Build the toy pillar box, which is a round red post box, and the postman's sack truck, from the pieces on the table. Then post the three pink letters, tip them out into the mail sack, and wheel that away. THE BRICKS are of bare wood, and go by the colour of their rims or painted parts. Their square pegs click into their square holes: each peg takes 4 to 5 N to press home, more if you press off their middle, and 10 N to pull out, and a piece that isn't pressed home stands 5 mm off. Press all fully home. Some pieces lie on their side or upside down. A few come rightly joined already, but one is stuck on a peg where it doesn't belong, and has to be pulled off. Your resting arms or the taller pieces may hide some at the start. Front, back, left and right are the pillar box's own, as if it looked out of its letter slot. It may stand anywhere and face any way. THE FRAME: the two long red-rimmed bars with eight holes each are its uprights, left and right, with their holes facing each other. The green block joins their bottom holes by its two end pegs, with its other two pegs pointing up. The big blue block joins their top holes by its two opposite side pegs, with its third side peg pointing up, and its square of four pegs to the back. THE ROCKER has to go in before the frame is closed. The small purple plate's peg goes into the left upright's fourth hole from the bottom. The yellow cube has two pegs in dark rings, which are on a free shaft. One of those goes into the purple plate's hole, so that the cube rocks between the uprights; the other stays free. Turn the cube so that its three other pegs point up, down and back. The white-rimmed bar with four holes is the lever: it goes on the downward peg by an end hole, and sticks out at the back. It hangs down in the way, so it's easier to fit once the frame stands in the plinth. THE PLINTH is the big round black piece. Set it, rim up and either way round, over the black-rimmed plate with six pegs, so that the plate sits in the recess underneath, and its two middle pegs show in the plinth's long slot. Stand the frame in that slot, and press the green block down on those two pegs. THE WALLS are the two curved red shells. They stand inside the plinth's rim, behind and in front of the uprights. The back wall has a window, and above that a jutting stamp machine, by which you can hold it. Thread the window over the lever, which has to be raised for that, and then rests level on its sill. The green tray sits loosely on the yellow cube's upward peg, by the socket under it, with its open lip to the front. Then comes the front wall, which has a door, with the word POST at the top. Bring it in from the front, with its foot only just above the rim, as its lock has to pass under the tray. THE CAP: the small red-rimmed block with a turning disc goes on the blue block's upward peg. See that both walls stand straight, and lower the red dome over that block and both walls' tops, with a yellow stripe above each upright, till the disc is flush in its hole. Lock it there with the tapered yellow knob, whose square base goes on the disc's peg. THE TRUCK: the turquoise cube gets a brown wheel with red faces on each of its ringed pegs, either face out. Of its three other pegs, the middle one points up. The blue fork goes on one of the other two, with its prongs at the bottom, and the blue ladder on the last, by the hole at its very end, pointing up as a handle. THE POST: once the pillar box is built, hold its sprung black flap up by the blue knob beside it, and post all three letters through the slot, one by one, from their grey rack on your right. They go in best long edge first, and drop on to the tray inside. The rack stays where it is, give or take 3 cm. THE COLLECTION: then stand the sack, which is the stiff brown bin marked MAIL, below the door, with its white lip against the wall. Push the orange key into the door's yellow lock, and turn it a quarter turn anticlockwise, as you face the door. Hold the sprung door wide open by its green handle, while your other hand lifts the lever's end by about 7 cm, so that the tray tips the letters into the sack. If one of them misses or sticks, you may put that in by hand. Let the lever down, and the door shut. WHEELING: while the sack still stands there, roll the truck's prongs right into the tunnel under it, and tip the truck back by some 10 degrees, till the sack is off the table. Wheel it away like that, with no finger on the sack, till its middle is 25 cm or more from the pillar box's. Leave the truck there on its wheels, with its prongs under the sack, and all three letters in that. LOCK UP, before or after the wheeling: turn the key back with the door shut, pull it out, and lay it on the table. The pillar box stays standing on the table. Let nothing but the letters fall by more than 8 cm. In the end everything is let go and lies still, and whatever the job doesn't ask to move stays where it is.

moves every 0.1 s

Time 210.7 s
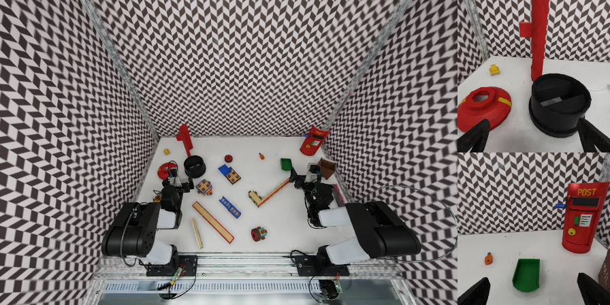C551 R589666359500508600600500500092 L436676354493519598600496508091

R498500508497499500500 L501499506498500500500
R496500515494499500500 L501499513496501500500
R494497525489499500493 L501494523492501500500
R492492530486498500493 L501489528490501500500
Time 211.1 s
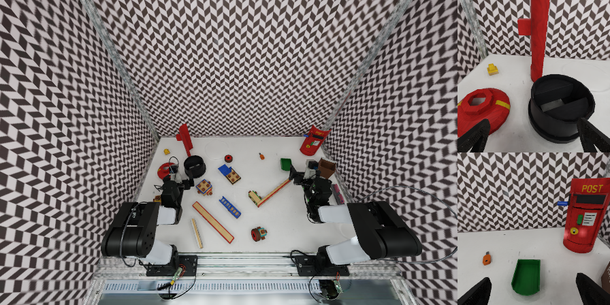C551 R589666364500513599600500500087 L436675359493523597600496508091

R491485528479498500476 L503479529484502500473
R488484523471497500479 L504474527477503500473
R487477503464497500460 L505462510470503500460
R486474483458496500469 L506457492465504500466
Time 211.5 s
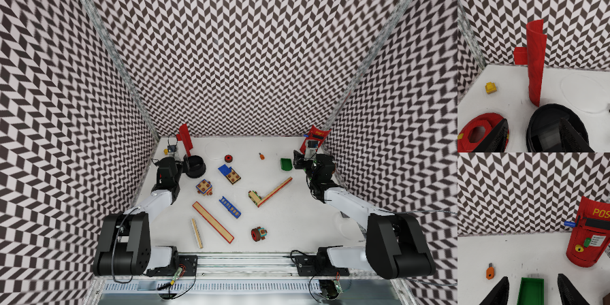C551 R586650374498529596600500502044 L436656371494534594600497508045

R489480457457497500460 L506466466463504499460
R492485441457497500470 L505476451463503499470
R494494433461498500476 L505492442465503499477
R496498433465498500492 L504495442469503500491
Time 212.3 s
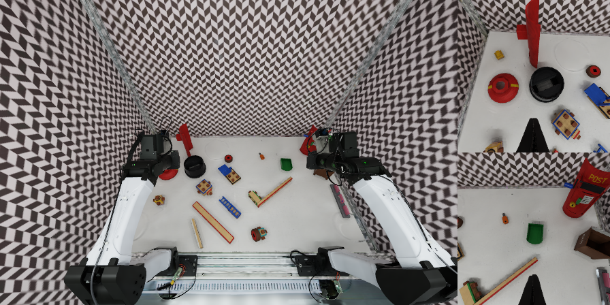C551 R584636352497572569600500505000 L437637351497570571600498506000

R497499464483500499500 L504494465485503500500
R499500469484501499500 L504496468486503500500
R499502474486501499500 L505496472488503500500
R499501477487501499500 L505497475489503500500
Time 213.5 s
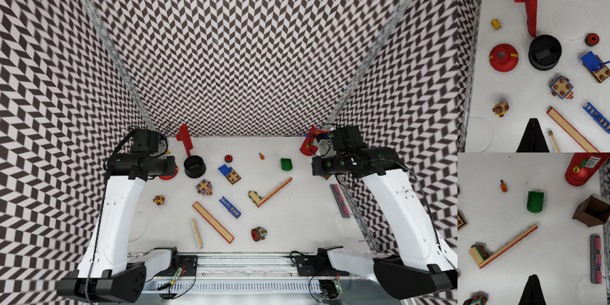C551 R584633337498588548600499506000 L439633335499585553600498504000

R500497492497501499500 L503498494498502500500
R500498493 L503498496
R500498495 L503498497
R500497496 L503498498
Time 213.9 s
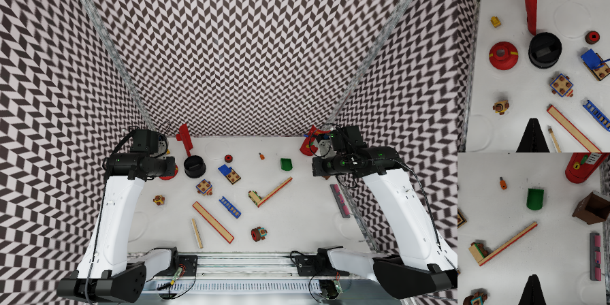C551 R584634336498588547600499506000 L439633334500586552600498504000

R500497496 L503498498
R500497496 L503498498
R500497497 L503498498
R500497497 L503498498
R500497497 L502498499
R500497497 L501498499
R500497496
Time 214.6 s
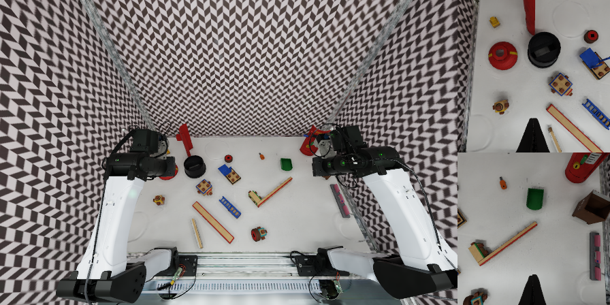C551 R584633336498588547600499506000 L439632334500586552600498503000

R500497497
R500499498
hold
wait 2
L506503503498500498500
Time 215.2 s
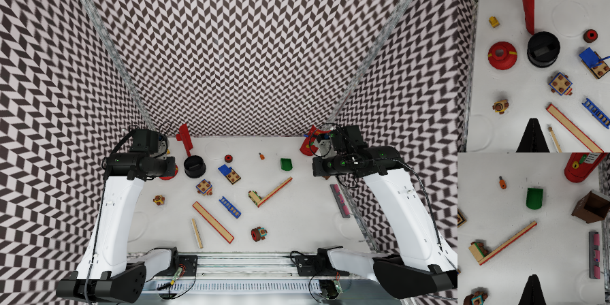C551 R584633335499589546600499506000 L439632334501586552600498502000

L512506506497500496500
L521511510494500493500
L527514512492500490500
L538518514489499488514
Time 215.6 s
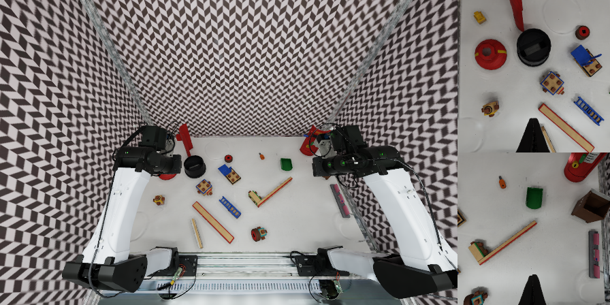C551 R584633335499589546600498506000 L445635337506588547600494500000

L547522515486498486510
L559528513482497484520
L564533510479496483512
L568536503477495485521
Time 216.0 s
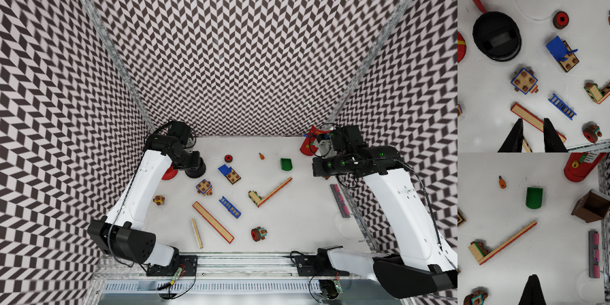C551 R584633335499589546600498505000 L465644343521593530598478500025

L568536498475494487514
L568536492474493489521
L566536487474492491515
L564538481472490494516
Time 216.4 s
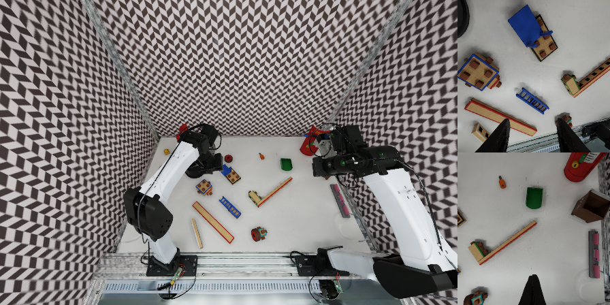C551 R584633335499589546600498505000 L488656343530595507595469507051

L564538478471489496509
L559537482471485499500
L553537486471481501500
L543533489473479503500
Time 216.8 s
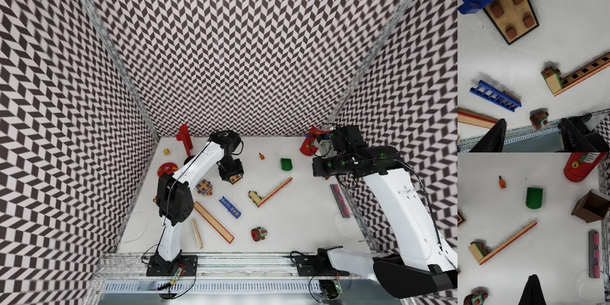C551 R584633335499589546600498505000 L507667340533594488593470521057

L536531488475479505500
L528526486477481506500
L524524485479483506500
L519522484481485507500
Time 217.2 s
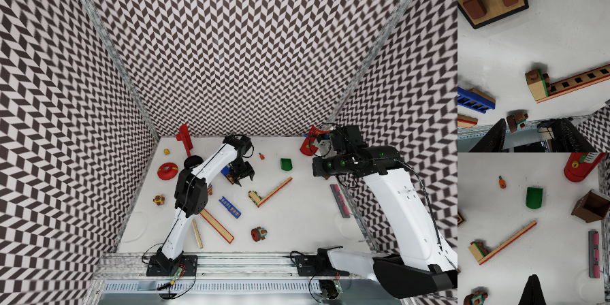C551 R584633335499589546600498505000 L520676340535591476588477542057

L515522484482487507500
L512520484484489507500
L509519484485490507500
L507517485486491507500
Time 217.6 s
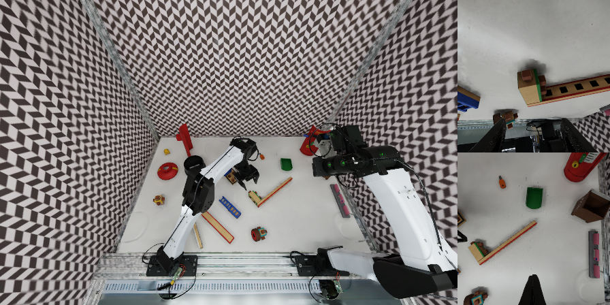C551 R584633335499589546600498505000 L526681338535589470584485552057

L505516486487492507500
L504515486488493506500
L502514486489494506500
L501512487490495506500
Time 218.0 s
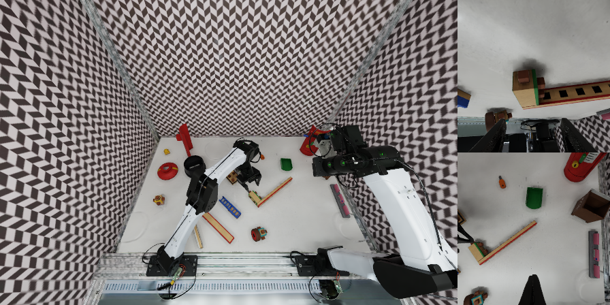C551 R584633335499589546600498505000 L528684336535588467582489556057

L501512488490496506500
L500512488491496506500
L498512487491496506500
L497511487491496506500
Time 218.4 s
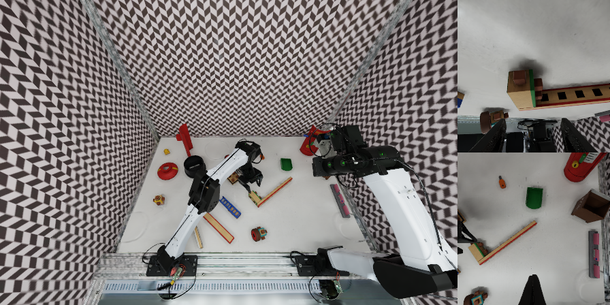C551 R584633335499589546600498505000 L530685336535587465581491558057

L497511488491497506500
L496511488492497506500
L496510489492498506500
L495508489493498505500
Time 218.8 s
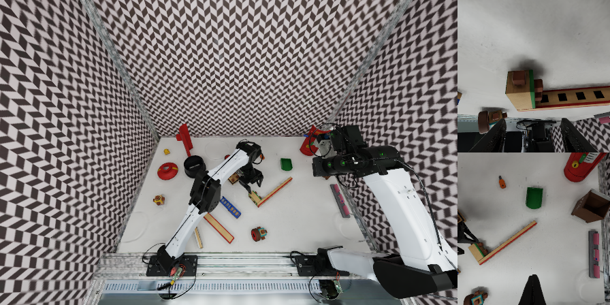C551 R584633335499589546600498505000 L531686335534587464580493559057

L494508489493498505500
L494508489493498505500
L494508489493498505500
L494508489493498505500
L494508489493498505500
L494508489493499505500
L494508490493499505500
L494508490493499505500
